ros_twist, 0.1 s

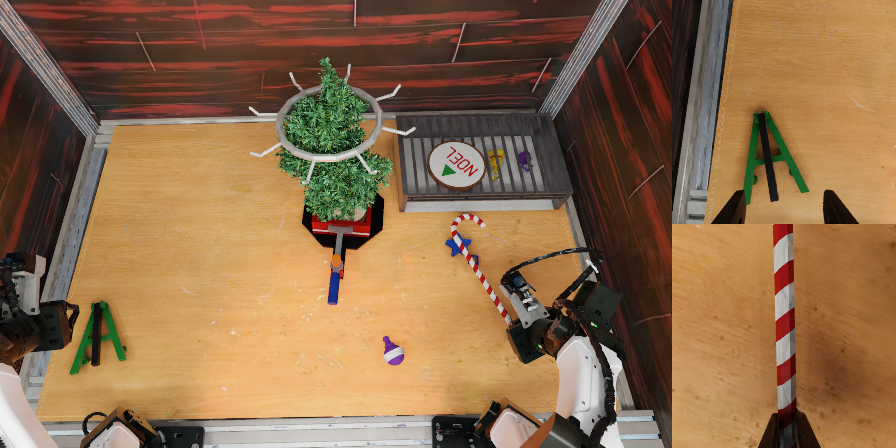R 193 -383 56, 38 11 -92, 40 -91 6, 10. L 199 413 207, 57 5 -82, 7 -100 0, 42. Camera -20 -46 924, 46 0 -89, -2 -100 -2

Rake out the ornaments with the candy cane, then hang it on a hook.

right_twist: {linear: {x: 0.036, y: -0.044, z: -0.044}, angular: {x: 0.01, y: 0.09, z: -0.16}}
right_gripper: {position: 0.000}
left_twist: {linear: {x: 0.000, y: 0.000, z: 0.000}, angular: {x: 0.00, y: 0.00, z: 0.00}}
left_gripper: {position: 0.041}
